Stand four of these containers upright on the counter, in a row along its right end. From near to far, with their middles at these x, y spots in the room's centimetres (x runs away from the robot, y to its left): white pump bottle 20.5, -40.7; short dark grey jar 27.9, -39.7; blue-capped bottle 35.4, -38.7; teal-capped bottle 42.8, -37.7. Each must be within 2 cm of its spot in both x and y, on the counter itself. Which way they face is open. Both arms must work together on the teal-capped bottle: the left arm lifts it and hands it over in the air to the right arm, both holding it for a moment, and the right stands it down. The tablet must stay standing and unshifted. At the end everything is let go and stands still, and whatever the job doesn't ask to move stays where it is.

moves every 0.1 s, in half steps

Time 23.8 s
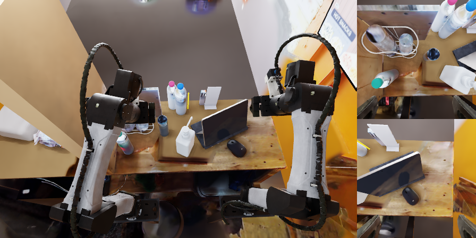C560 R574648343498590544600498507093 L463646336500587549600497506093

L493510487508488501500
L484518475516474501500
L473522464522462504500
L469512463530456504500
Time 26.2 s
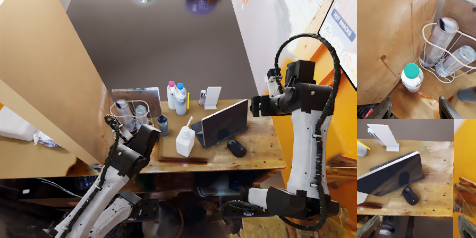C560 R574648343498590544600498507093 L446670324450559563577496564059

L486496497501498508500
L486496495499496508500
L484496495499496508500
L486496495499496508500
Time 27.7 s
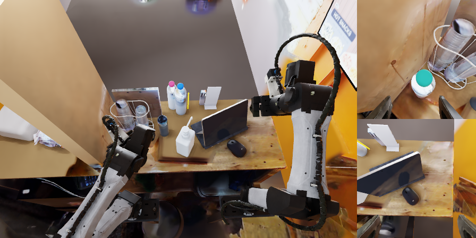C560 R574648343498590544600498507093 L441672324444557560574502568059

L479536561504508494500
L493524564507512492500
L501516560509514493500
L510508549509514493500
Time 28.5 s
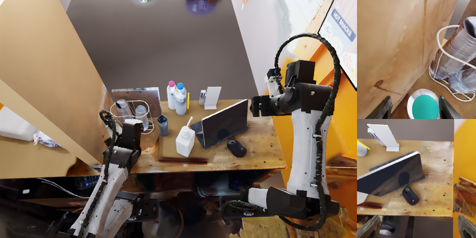C560 R574648343498590544600498507093 L435680332444557560574503567059

L513498517507506492500
L513496515507506492500
L513496515506506494500
L511496513504504494460
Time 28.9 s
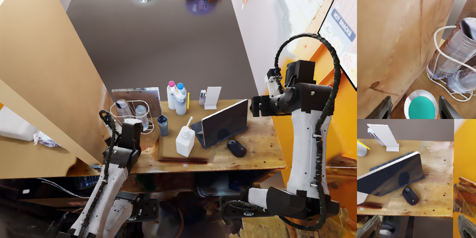C560 R574648343498590544600498507093 L435680333445557561575501566059

L509498509504504496460
L506498504502502498460
L504500502500500500474
L502500502500500500475
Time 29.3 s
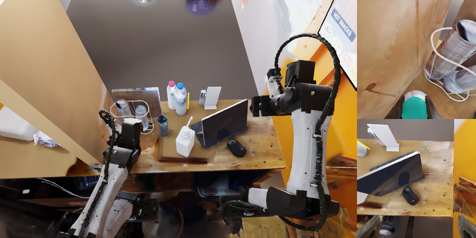C560 R574648343498590544600498507093 L436679334447557562576499565026

L500500500500500500475
R482500505508490501500 L500478500
R463498509516478501500 L500458500
R449496514522470504500 L504430502500502500490
R438486519530462504500 L504404504504504500490
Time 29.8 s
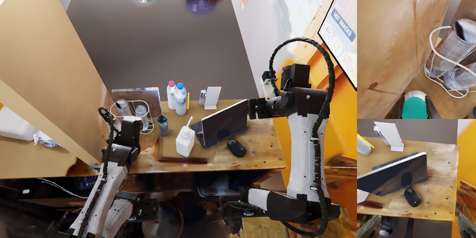C560 R570650343494588547599499515093 L436676334448560561577501564026

R434480523534460507500 L513388511508516501490
R434482525533460509500 L523392512508526501490
R432480527533460511500 L537408513504538502490
R430480529533458511500 L547416514504546502490
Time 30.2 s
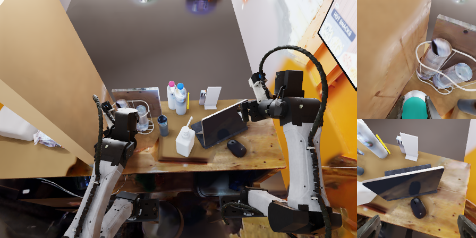C560 R562651345482582555595499531093 L440664336457560568584499554026

R428480526533458513500 L553420514506552502490
R428478524535458513500 L557422517508556503490
R428476522535458515500 L561422517510556501490
R426474522535458517500 L563420519512558499490
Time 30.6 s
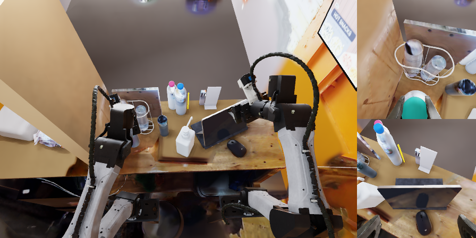C560 R553651348468574560588500548093 L448658338477562575596500529026

R426472522535456519494 L565420521512558499490
R424472520533456519494 L563422521514558499490
R424472518532456521495 L564426523512558499490
R423470516532456521500 L565428521512558499490
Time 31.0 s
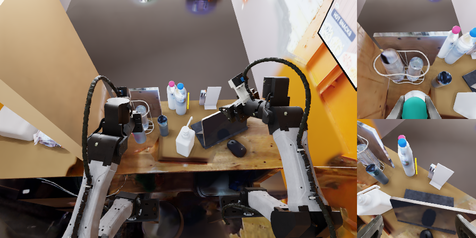C560 R543651351451564560578501563087 L457652340499563578600499502026

R425474514530456522500 L566426523514560497490
R425474514530456524500 L566424523516560497490
R425476514528456524500 L564426523516560497490
R425478512526456526500 L566426523516562495490
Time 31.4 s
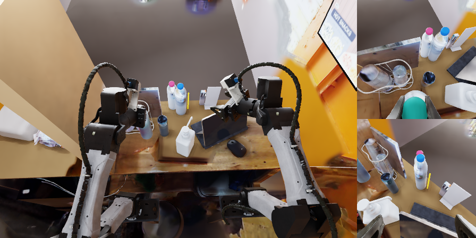C560 R534651353435552555565502576087 L464647344520564574597497476026

R425478510526456526495 L568428525516562495490
R427478508526456526495 L568430525516562495490
R427476506524456528500 L570434526516562495490
R427476504522456528500 L568436523517562493490
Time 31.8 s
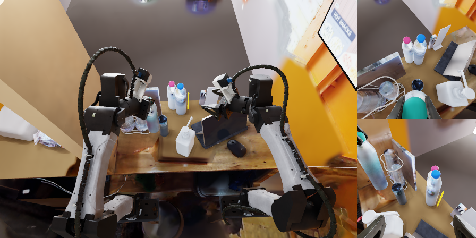C560 R524651356420539546550502586083 L473643349541564565587496450026

R430476502520456530500 L569440521517562493490
R432478499518456529500 L569442521517564493490
R438478497514458527500 L567446517515560491490
R444478496512462525500 L561450511515556491490
